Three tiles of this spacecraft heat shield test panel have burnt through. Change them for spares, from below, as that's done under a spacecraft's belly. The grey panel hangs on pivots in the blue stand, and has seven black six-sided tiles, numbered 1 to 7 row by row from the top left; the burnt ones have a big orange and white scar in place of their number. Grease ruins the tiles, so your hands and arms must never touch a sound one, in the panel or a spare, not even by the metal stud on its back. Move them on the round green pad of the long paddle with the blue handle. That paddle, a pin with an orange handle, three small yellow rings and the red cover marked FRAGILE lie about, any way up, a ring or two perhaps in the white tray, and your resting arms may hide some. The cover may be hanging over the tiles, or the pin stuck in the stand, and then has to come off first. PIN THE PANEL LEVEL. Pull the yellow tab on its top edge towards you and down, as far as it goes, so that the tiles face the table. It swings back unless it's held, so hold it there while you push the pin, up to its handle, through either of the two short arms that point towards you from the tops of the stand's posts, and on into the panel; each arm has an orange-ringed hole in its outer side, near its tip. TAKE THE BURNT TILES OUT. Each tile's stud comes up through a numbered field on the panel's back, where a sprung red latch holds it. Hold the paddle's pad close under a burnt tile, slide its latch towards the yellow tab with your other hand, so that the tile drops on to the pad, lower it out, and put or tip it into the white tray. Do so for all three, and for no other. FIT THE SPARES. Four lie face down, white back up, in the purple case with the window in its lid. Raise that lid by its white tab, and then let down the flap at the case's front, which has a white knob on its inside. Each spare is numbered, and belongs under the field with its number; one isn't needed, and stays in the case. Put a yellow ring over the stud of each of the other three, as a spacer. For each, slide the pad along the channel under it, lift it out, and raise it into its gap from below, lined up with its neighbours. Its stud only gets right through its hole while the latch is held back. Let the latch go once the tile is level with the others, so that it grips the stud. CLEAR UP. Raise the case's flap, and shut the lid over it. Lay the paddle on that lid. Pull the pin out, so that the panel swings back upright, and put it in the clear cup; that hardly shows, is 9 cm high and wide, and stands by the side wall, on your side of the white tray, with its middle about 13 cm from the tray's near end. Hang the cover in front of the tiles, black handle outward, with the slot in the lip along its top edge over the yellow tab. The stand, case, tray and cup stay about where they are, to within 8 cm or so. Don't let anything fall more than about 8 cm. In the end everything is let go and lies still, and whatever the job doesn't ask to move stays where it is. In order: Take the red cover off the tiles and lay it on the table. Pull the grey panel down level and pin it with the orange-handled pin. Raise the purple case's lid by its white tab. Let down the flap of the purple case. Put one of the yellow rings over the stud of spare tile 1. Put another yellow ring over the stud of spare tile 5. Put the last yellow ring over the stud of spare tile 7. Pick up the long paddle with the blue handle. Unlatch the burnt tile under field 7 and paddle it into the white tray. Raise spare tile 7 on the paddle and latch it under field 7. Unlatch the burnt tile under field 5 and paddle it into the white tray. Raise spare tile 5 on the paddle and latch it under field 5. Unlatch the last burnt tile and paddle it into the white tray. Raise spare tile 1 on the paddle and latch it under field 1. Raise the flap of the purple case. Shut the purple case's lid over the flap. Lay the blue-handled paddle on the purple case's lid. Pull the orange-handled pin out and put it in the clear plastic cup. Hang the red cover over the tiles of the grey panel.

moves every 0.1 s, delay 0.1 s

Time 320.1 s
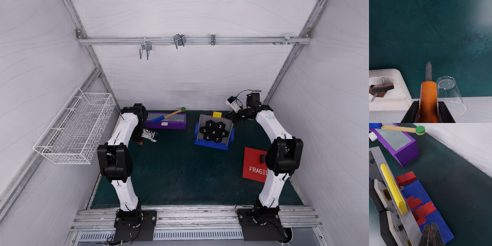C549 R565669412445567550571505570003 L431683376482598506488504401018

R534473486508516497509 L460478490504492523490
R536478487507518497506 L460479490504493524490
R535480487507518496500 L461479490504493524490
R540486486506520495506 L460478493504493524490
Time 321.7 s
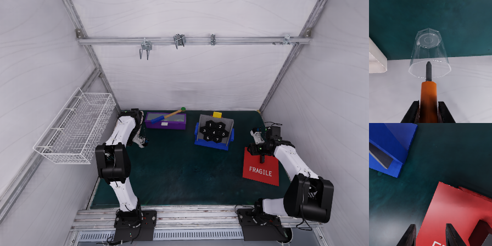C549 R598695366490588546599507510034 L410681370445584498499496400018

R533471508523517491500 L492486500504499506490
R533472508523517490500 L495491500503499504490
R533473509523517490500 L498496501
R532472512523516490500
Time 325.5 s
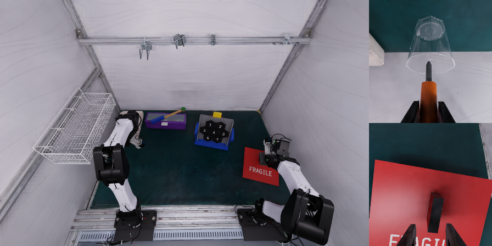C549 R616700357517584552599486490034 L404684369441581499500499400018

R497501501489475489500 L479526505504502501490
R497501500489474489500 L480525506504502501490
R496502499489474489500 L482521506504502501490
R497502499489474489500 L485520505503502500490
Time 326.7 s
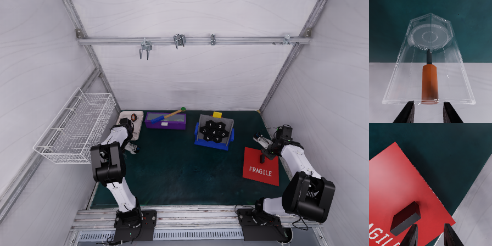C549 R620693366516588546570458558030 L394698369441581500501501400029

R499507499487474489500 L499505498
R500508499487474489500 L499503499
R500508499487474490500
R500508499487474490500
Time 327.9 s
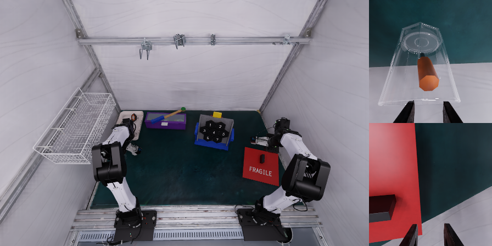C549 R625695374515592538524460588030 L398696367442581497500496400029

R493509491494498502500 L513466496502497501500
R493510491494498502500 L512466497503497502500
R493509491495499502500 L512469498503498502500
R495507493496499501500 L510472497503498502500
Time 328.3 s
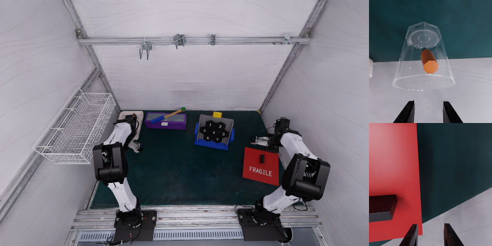C549 R624695373514592536524462589030 L402691368442581496500495400029

R497506495497499501500 L506475497504498502500
R498505496 L504476499504499502500
R499504497 L504476501505499502500
R499502498 L506475504506500502500
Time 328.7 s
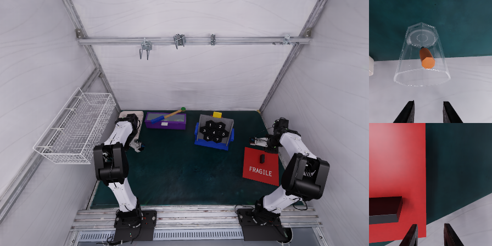C549 R623696372513593534523464590030 L403689367442581495501495400029

R499502499 L507475505506500502500
L506475504506500502500
L504478502505500502500
L502480501505500502500
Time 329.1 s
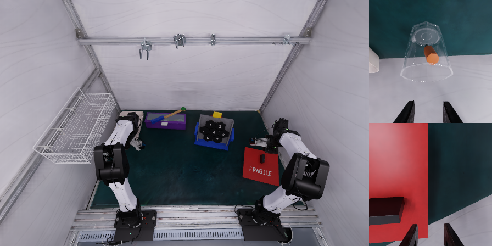C549 R623697372512594533523465591030 L405686369442581497500496400029

L502482500504499502500
L502482500505499502500
L502482500505499502500
L502482501505500502500
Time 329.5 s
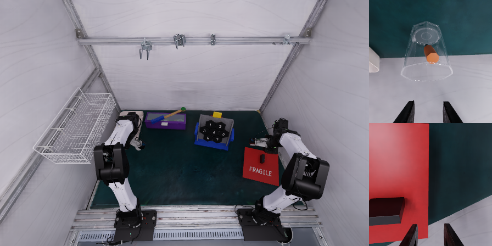C549 R623697372512594533523465591030 L405686368442581497500496400029

L501483501504500502500
L500488500503500502500
L499495499
hold
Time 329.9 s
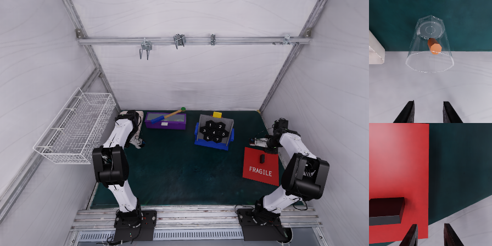C549 R623697372512594533523465591030 L405681369441581501500501400029

L499502500
L500502500
L500503500
L500503500
L500503500
L500503500
L500503500
L500503500
L500502500
R500497500503507503500 L500502500
R499495499505513506500
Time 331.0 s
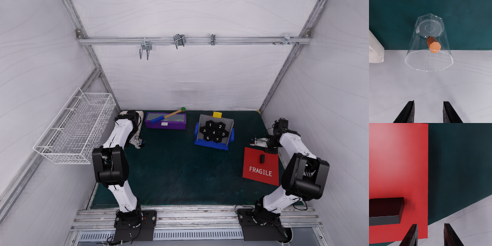C549 R623697372513593533523465591030 L405681369440580501500501400029

R498494497508519509500
R497489495510523510500
R497486495512526511500
R497485496513527511500
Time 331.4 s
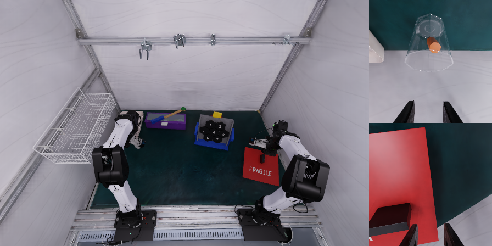C549 R621698370512593534538464585030 L405681369440580501500501400029

R497488496512527512500
R498490495512527513500
R499491495512528513500
R500492495512528513500
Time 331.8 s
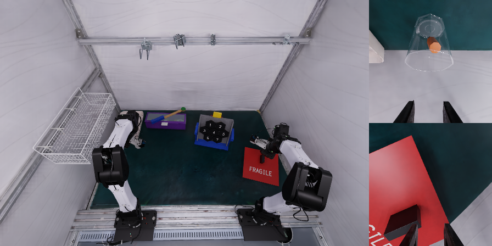C549 R620697367512591539561462570030 L405681369440580501500501400029

R500491496512528512500
R500491497513528512500
R501492497513528513505
R501492497513528513505
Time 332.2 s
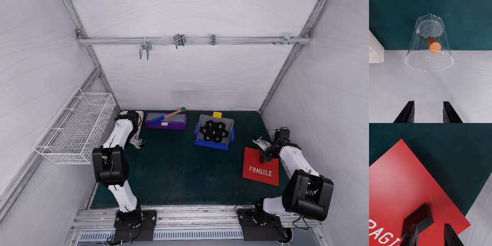C549 R618698363513590542577464552030 L405681369440580501500501400029

R502492497513527513500
R503492497514527513500
R503492497514527513500
R504492497514528513500
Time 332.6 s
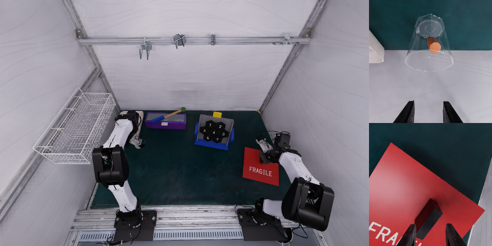C549 R617699359514587547592471526034 L405681369440580501500501400029

R504491498514527513500
R505492498514527512500
R505492497514527512500
R505493497514527512500
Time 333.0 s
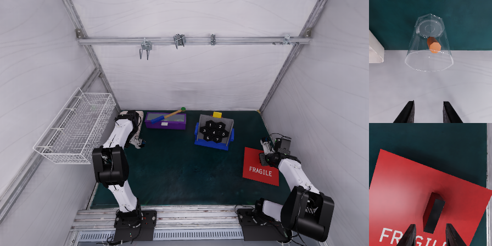C549 R616700356516585550598481501034 L405681369440580501500501400029

R506495498512525511500
R507496500510522509500
R508495502507516506500
R508496505505511504500
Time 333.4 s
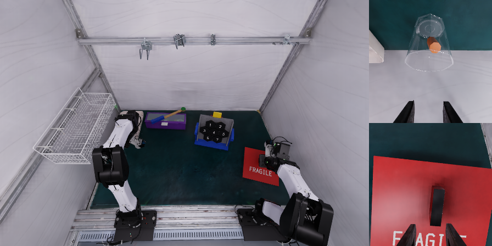C549 R615702354516584552598493480034 L405681369440580501500501400029

R508497507503507502500
R507500507501504501500
R507501507499503500500
R507497508
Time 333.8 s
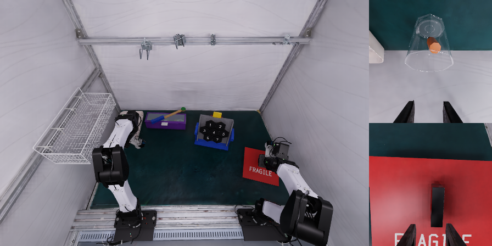C549 R615704354515585550597497476034 L405681369440580501500501400029

R508492508503503498500
R509488509504503498500
R508487509505503498500
R508487509505503498500
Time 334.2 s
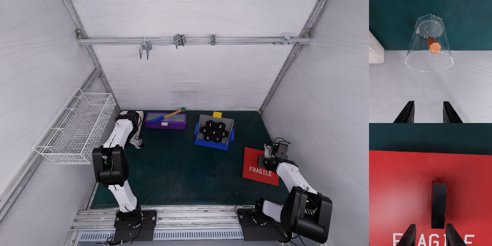C549 R615706353514587548597497476034 L405681369440580501500501400029

R508487509505503498500
R508488509504503498500
R506491507503502498500
R504495503
R502499500
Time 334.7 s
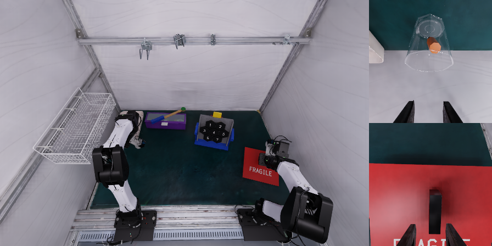C549 R616703356517584551597496475034 L405681369440580501500501400029

hold
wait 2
R501505501498500501500
R503510503496501502500
R505518506492501503500
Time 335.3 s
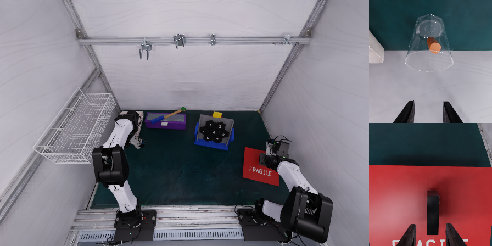C549 R617704356517585550596496474034 L405681369440580501500501400029

R505521508491501504500
R504519508492500504500
R502515507494500503500
R500508504497499502500
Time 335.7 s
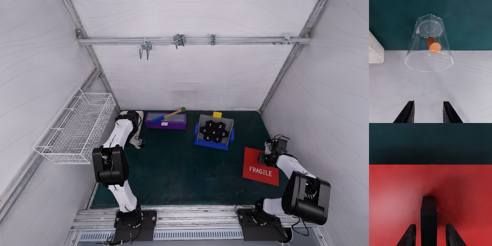C549 R619710358514590541596497473034 L405681369440580501500501400029

R499504502
R498502501499499501472
R498501500499499500472
R499502500499499500487
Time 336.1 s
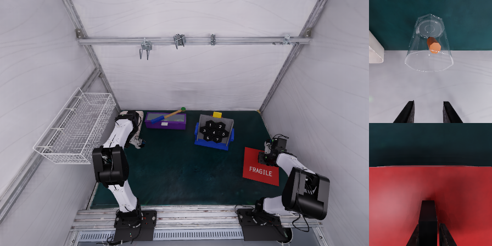C549 R619711359514591540596498473017 L405681369440580501500501400029

R499502500499499500493
R499502500499499500493
R499502500499499500493
R499496499501500499490
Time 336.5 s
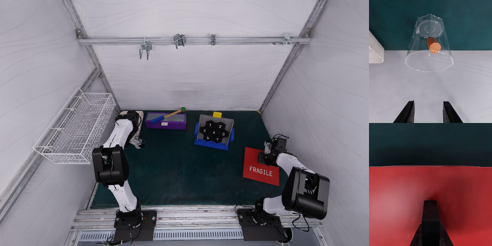C549 R619711359513591540596498473015 L405681369440580501500501400029

R500490499503500498490
R500478499508501497490
R499466499513502495490
R490457501517502494490
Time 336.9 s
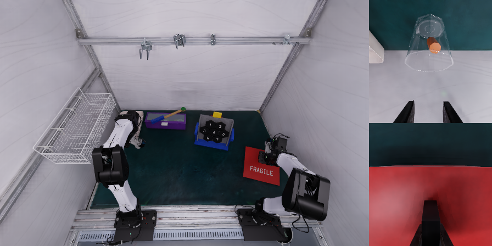C549 R619708359515589543596497472015 L405681369440580501500501400029

R480457502518502495490
R469456504520501496490
R465453505522501497490
R463451506524501497490
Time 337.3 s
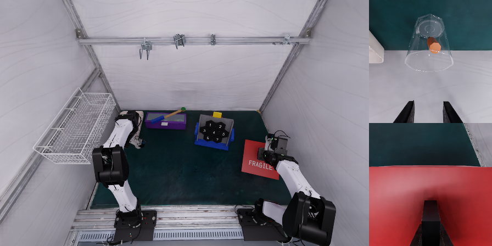C549 R612693362520577560596496474015 L405681369440580501500501400029

R462449508526502497490
R464459510524502497490
R467466511523503498490
R472472512521504499490
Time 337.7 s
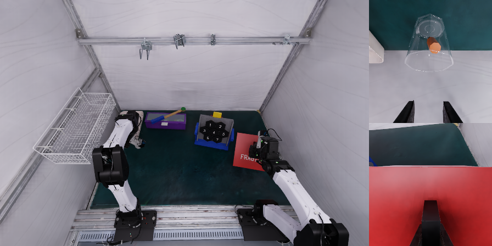C549 R597680364518562576598497479015 L405681369440580501500501400029

R472474512521503499490
R471472513522503500490
R469473514521503500490
R468475514520502500490
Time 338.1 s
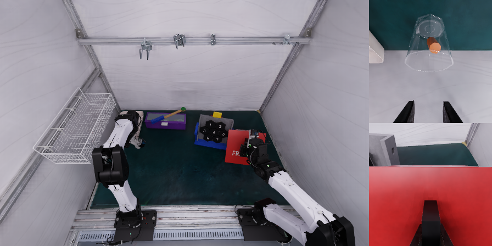C549 R584675368516550585599496483015 L405681369440580501500501400029

R467476513520502500490
R468477511520502500490
R466477510520502501490
R466477509520502502490
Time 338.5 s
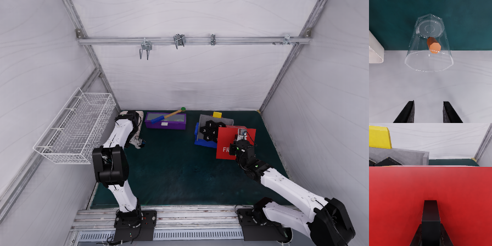C549 R571673372513538591599494488015 L405681369440580501500501400029

R467477508519502502490
R467478508519502503490
R467479508518502503490
R470478507517502504490
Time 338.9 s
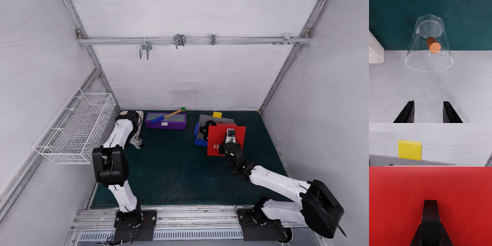C549 R557672375511527596599494491015 L405681369440580501500501400029

R474478507515502505490
R479476507514502506490
R482475507513502506490
R485478506512501506490
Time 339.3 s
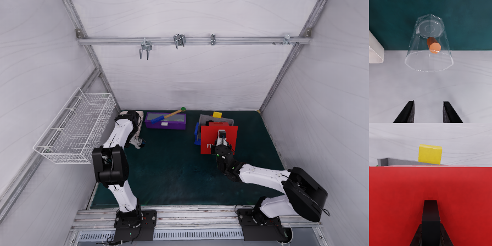C549 R548673377510520597599493491015 L405681369440580501500501400029

R489480504510501505490
R491482503508501505490
R492484502507501505490
R491486502506500505490
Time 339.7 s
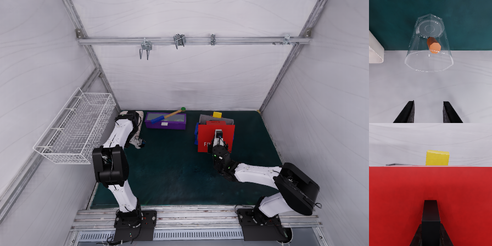C549 R544672378509516598599494491015 L405681369440580501500501400029

R492489502505500504490
R491490502505499503490
R493488501505499504490
R495487500505500504490
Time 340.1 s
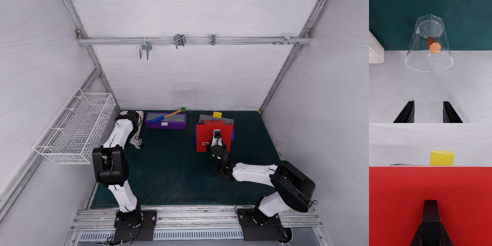C549 R543673379509515598599494492015 L405681369440580501500501400029

R496485500505500504490
R496486500505500504490
R497486500505500504490
R497487499504500504490
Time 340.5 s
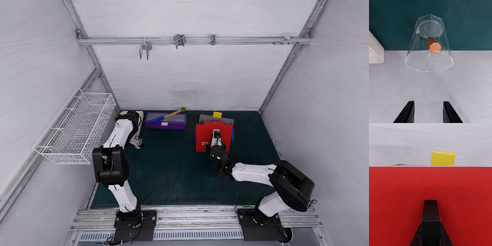C549 R542673379508515599600495492015 L405681369440580501500501400029

R498488500504500503490
R499491500503500502490
R501494500
R501497499
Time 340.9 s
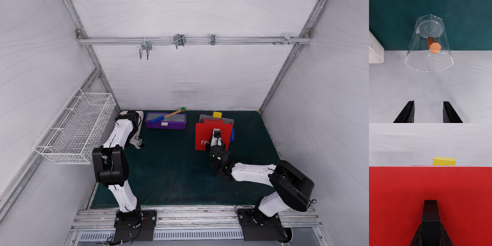C549 R541670379508512599600497492015 L405681369440580501500501400029

hold
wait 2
R501498505
R501496511501498501490
R503496518
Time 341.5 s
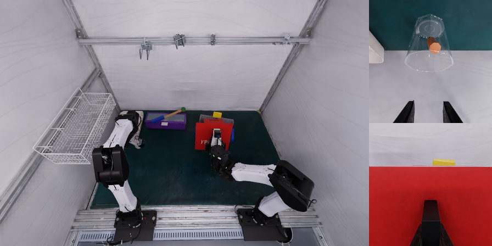C549 R541669380508511599600498492015 L405681369440580501500501400029

R504498522
R505502521
R504507518499497499490
R505508518498499499490
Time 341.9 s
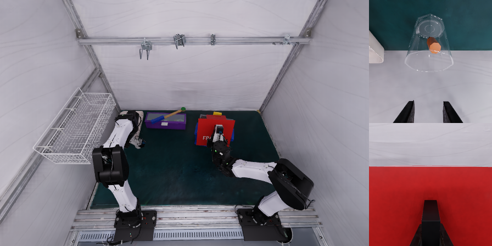C549 R544667385510509599600499490015 L405681369440580501500501400029

R506507521498501499490
R507507523498505499490
R508509523498507499490
R506510517497506498490
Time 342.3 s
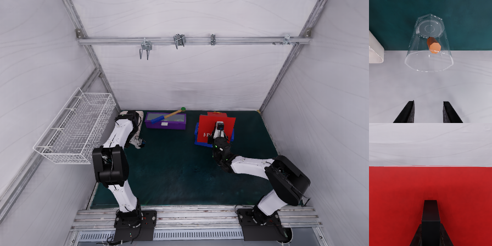C549 R546667391512509599599500488015 L405681369440580501500501400029

R505510514497507498490
R505508512498508499490
R505509513497509499490
R505512512497508498490
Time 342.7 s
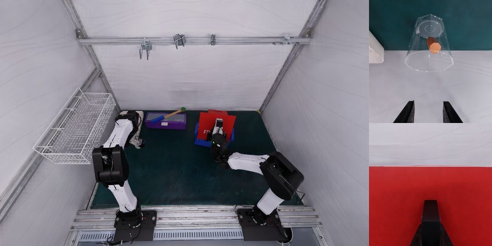C549 R547667395518508598598500482015 L405681369440580501500501400029

R505512511497505498490
R504511510497503499490
R503509511497502499490
R502508509
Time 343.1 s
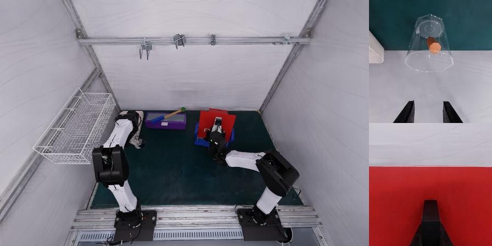C549 R547667397522508597597500478015 L405681369440580501500501400029

R502511507497501499490
R502514505496500498490
R502514504496500498490
R502514504496500498490
R502514504496500498490
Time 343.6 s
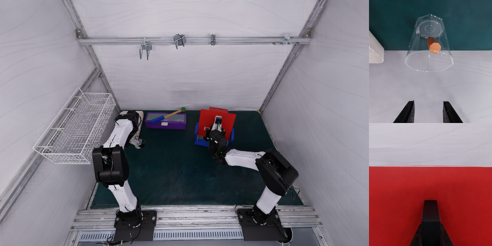C549 R547666399523508597597500477015 L405681369440580501500501400029

R501512503497500499490
R500508502
R498503501
hold
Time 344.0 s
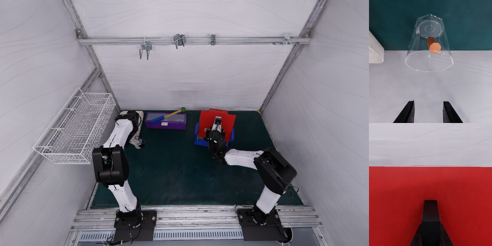C549 R548669399524510597597498476015 L405681369440580501500501400029

hold
hold
R498502499500499500490
R497505497499499499490
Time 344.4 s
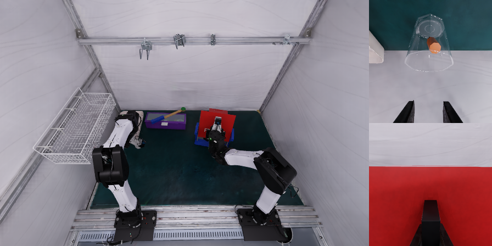C549 R548669399524510597597498476015 L405681369440580501500501400029

R498506496
R499507495
R500511495500500499490
R500515494501500499490
R499520493502500500490
R498519493503500500490
R498516493503500500490
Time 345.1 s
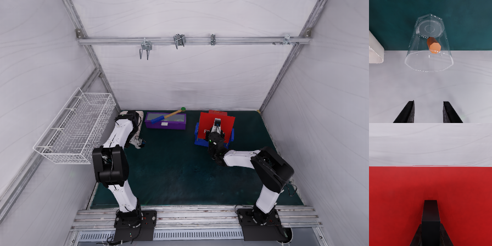C549 R548673399524510597597498477015 L405681369440580501500501400029

R499513494
R500512494
R500513494
R499515494
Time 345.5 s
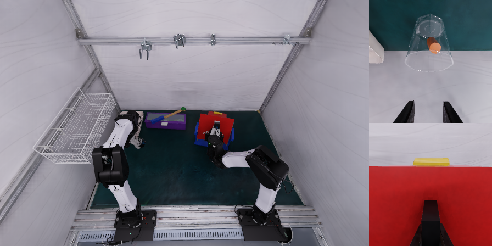C549 R547676399524507597597500476015 L405681369440580501500501400029

R499517494
R500515494
R500514495498499497490
R501513495497499497490
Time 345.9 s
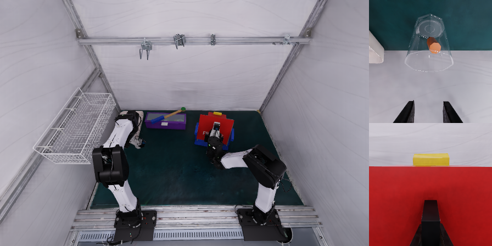C549 R547677398524506597597502476015 L405681369440580501500501400029

R501512495497499497490
R501512495497499497490
R501512495497499497490
R500510496498500497490
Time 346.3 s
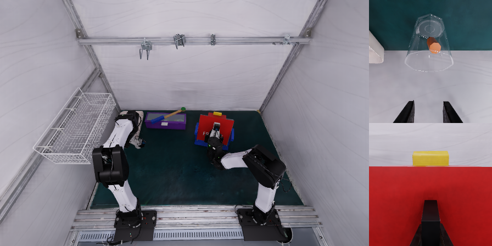C549 R547678398524507597597501476015 L405681369440580501500501400029

R499504498
hold
hold
hold
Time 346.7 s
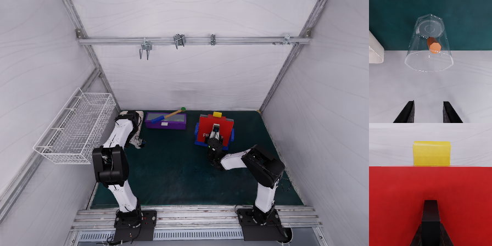C549 R547681397524508597597499476015 L405681369440580501500501400029

hold
R500499499500500500518
R500498499500500500518
R500498500500500500514
hold
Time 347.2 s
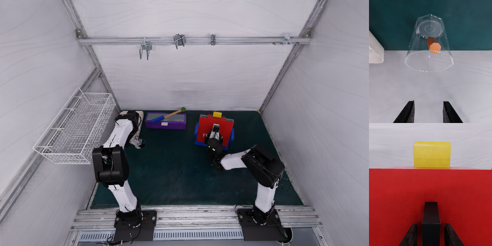C549 R547680397523508597597499477031 L405681369440580501500501400029

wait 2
R502499495
R502499491499502499500
R501495482
R499488474
R501481469
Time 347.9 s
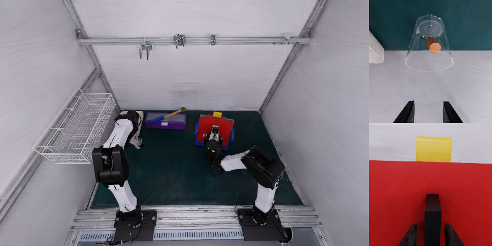C549 R546681394523509597597497477032 L405681369440580501500501400029

R503477467500503500500
R506478468499504500500
R507480470498504499500
R506485477498503500500
